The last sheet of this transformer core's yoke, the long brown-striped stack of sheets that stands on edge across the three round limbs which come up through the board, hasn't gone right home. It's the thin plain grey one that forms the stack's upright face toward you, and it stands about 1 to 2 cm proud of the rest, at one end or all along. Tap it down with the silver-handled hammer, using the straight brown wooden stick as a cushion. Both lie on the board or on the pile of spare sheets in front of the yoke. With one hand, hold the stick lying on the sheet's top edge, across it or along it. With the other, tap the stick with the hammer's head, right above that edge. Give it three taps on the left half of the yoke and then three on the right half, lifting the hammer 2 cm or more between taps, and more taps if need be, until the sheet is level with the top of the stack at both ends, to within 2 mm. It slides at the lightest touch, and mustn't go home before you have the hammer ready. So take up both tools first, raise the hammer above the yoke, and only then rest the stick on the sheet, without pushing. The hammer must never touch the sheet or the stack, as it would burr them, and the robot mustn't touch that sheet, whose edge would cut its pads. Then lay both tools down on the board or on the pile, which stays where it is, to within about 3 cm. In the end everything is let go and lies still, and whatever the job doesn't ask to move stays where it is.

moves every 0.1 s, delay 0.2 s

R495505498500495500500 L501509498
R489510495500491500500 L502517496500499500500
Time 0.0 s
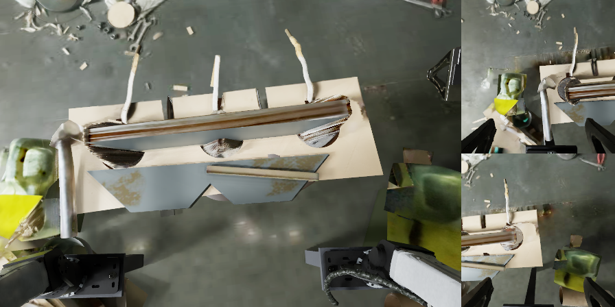C576 R588604309500587549600499502093 L409608303496589546600503503094

R477521490500480499492 L504537491500497500489
R466526487501471499492 L506547489502495500489
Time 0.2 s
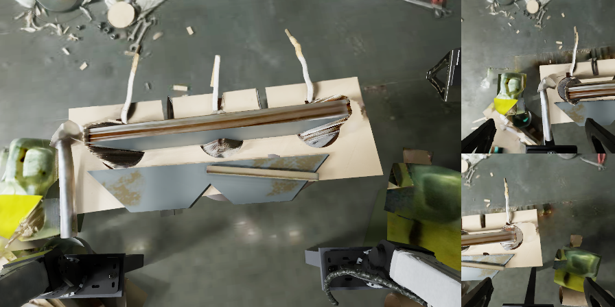C576 R587606308499588547600499504093 L409611303497590544600502503094

R457530485503463500490 L507556488504494500485
R454531486504460500493 L505557492506493501490
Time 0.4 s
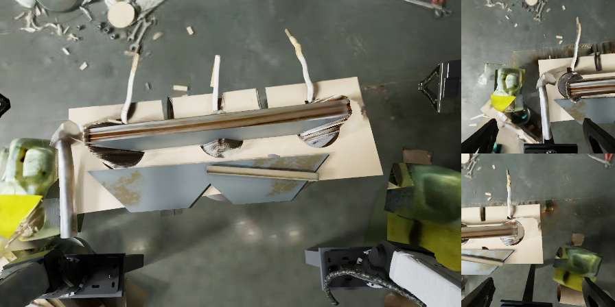C576 R584611305494589544599499514086 L411620299497591541600501504083

R454532487504459500490 L503558496507492501487
R452532488504458500494 L502559499508492501492
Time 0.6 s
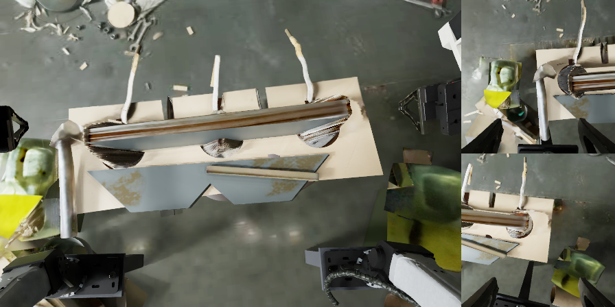C576 R577618302486590542595500532080 L413632295497592539600501506074

R453533488504457501491 L501558503508493502492
R453533487504457501494 L500556506509494502500
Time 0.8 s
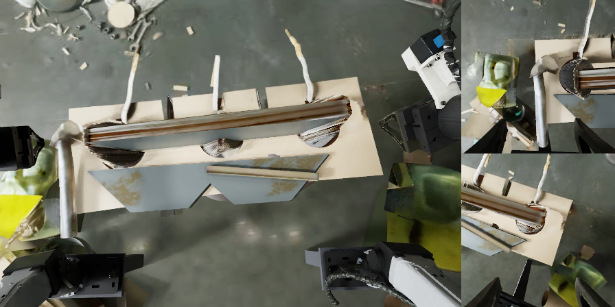C576 R570624299478590537586500551074 L414644292496592539600500509067

R453534485504458502491 L498541511509495502500
R452534485504458502494 L496527514509496502500
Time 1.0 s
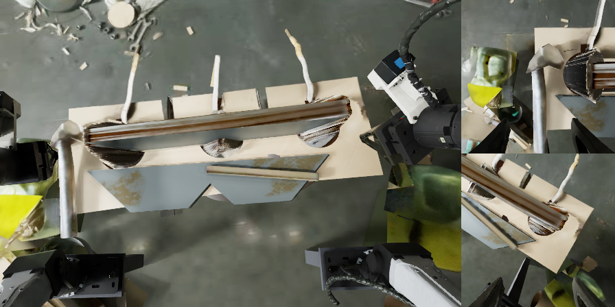C576 R563631297471591531573500568069 L415655289495592538599501511063

R453536484504459503490 L495508517509497502500
R454538484503459503493 L496500515508498501500
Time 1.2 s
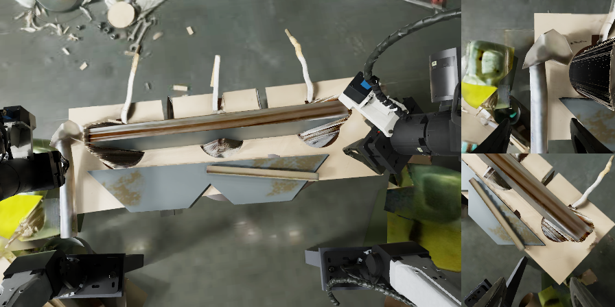C576 R556637294466591524557500582063 L415662289494592539599501513063

R458547486502462503492 L497497510505499501500
R461554488502465503500 L498499506503499501500
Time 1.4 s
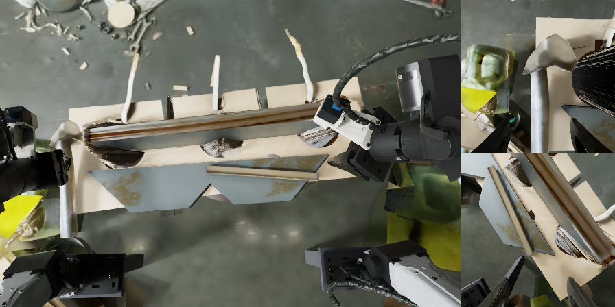C576 R550644291461591516539500592057 L414662292493590543599501513063

R473547494503477504500 L499500503
R482536500504486504500 L499500502
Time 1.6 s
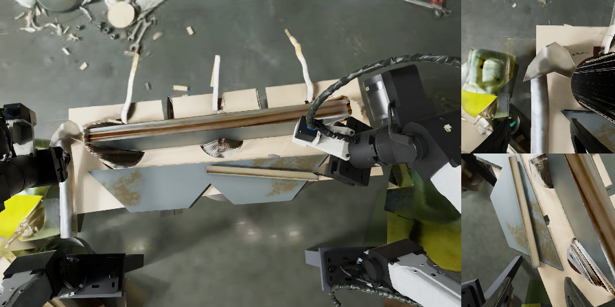C576 R544654288460591507521502598052 L414662293493589544599501513063

R489516505505493505500
R491504504504496505500
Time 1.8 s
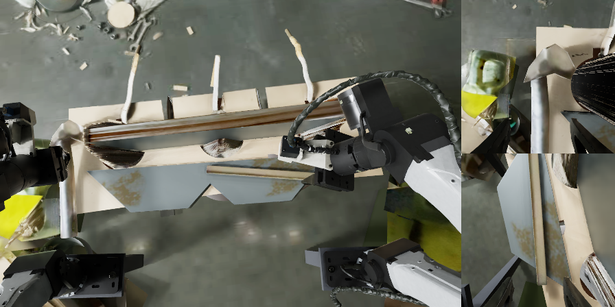C576 R542661287459591504513502599052 L414662293493589544599501513063

R492499501502497504500
R494499497500497503500
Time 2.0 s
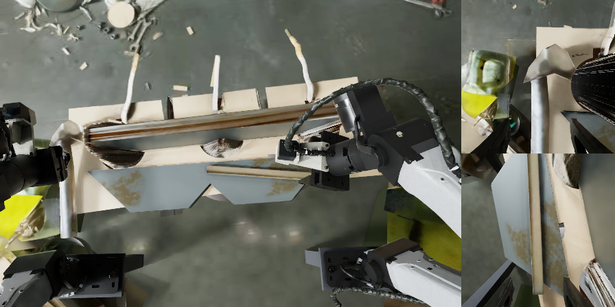C576 R541663289458591506512499599052 L414662293493589544599501513063

R495500495498497503500
R496500494498497502500
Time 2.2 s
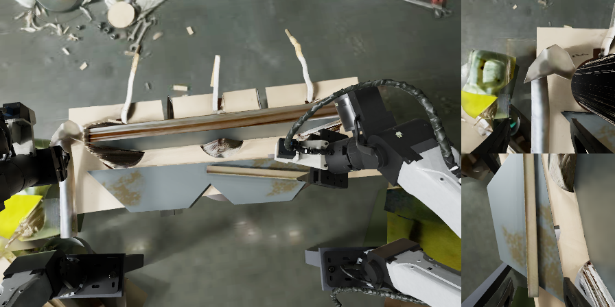C576 R541663289458590508512497599052 L414662293493589545599501514063

R496500494498498502500
R496500494497498502500
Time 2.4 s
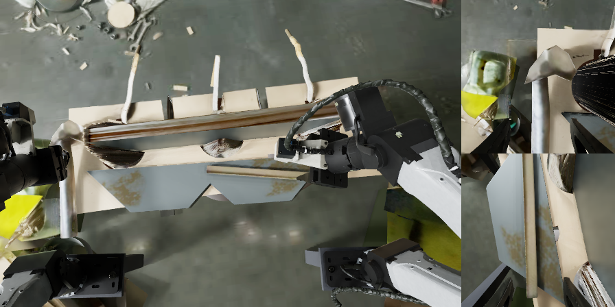C576 R541662289457590508511497599052 L414662293492589545599502514063

R496500494497498502500
R496500493497498502500
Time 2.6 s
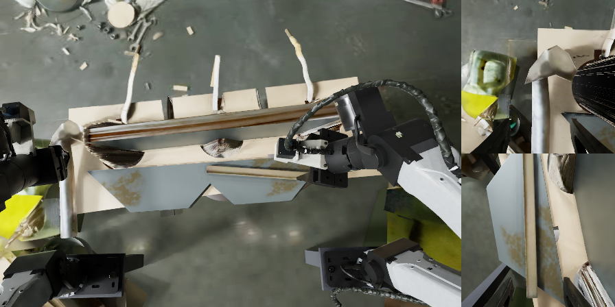C576 R541662290457590508511497599052 L414662293492589545599502515063

R496500493497498502500
R496500494497498502500
R496500494497498502500
R496506493497498502500 L500507500
R496511493497498502500 L500513500
R496523492497498502500 L501526500
R495532492497498502500 L501533502
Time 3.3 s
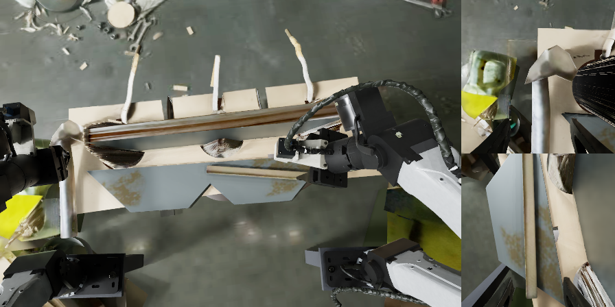C576 R541664289457590508511496599052 L414664293492589544599502515063

R495530493498498502500 L500532504
R494524497499498503500 L499526507504501500500
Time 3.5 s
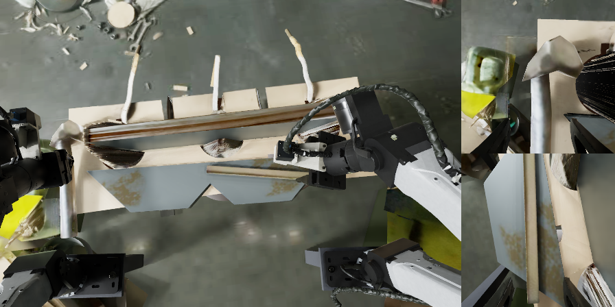C576 R541670288458591505511499599052 L414672291493591541599501514063

R493514500501499504500 L498514511506501500500
R493511500501499504500 L498508512506501501500
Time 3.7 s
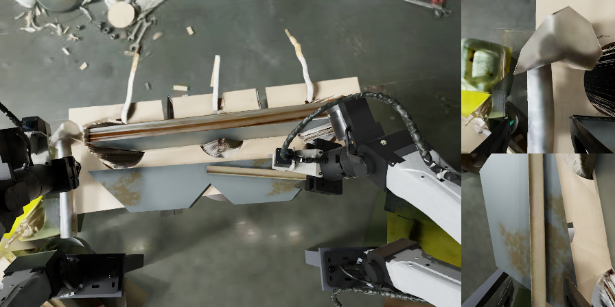C576 R541673287458591505510499599052 L414676290493591540599501514063

R494509498500499503500 L499505511505501501500
R494509497498499503500 L499505508504501500500
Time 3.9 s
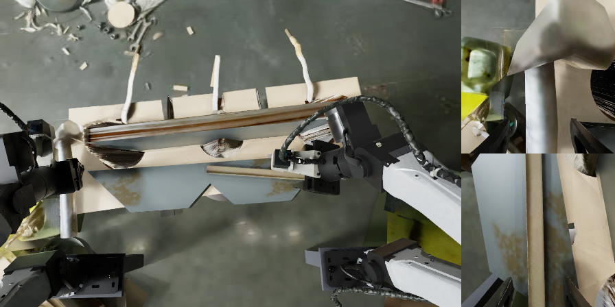C576 R541675288458590507510497599052 L414679291493590542599501514063

R495506496498499502500 L499503505
R495504495497499502500 L499501504
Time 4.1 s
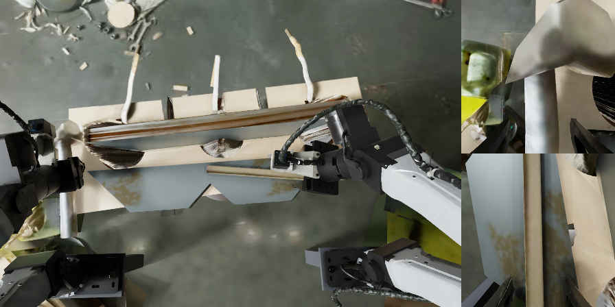C576 R541677288457590508510497599052 L414680292492590544599501514063

R496503494497499502460 L500499504501501500460
R497503493497499502460 L500499503501501500460
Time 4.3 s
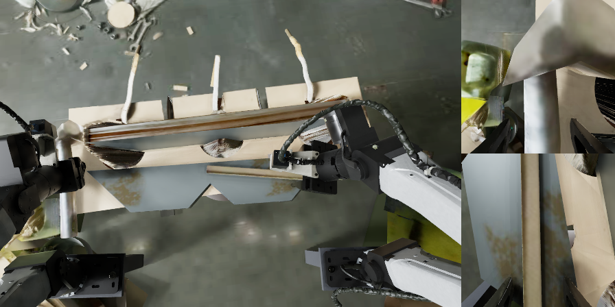C576 R540677289457590508510496599052 L414680292492589544599502514063

R497503493497499501468 L500499502500501500460
R498503493497499501483 L500499501500501500471
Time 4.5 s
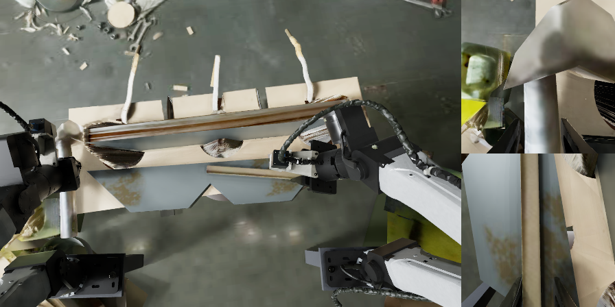C576 R540677289456590508510496599017 L414680293493589545599501514031

R498503493497499501484 L500499501500501500471
R498503493497499501484 L500499501500501500471
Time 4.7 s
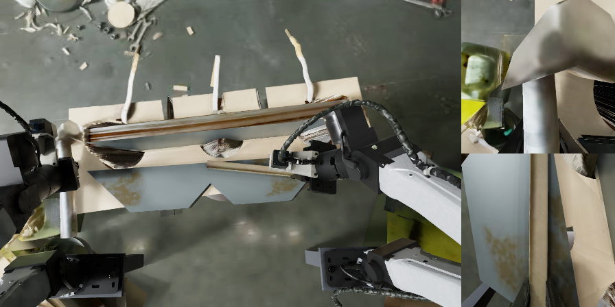C576 R540677289456590508510496599017 L414680293493589545599501514031

R498502493497499501490 L499495501
R498501493497499501490 L499492501
R498501493497499501490 L500492501
R498501493497499501490 L500492501
R498501493497499501490 L500492501
R498501493497499501490 L500492501
R498501493497499501490 L500492502
R499501494497499501490 L500492502
R499501495 L499492502
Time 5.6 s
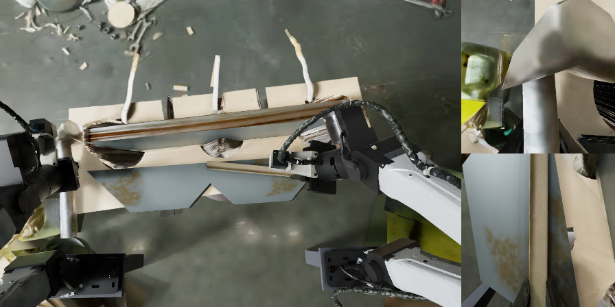C576 R540677288456589508510496599017 L414680293493589545599501514031

R499501495 L499492502
R499501496 L500492502
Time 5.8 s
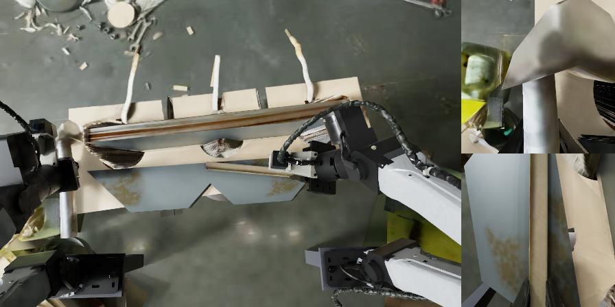C576 R540677288456589507509497600017 L414680293493589545599501514031

R499501496 L500492502
R499501496 L500492502
R499501496 L499492502
R499501496 L499492502
R499501496 L500492502
R500501497 L500492502
R500501497 L500492502
R500501497 L499492502
R500501497 L499492502
R500501497 L500492502
R500501497 L500492502
R500501498 L500492502
R500501498 L499492502
R501501498 L499492502
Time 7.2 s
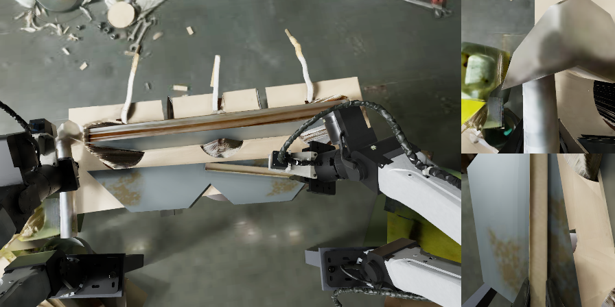C576 R539677288455589507509497600017 L414680293493589545599501514031

R501501498 L500492502
R501501498 L500492502
R501492498 L498482502
R501482498 L496472503
R501459498 L494446505
R500436504 L490422511504501501490
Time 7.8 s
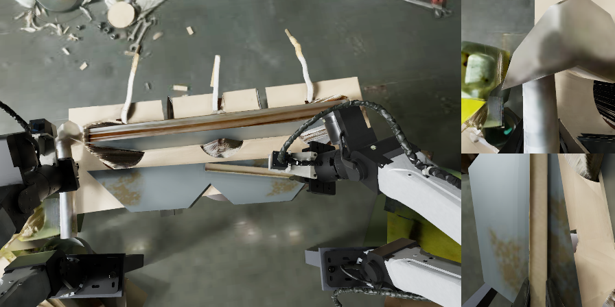C576 R540676285456590502509502600017 L414679290493592540599501514031

R497415512506501501490 L491397518508501502490
R498409509505501501490 L493380525514501502490
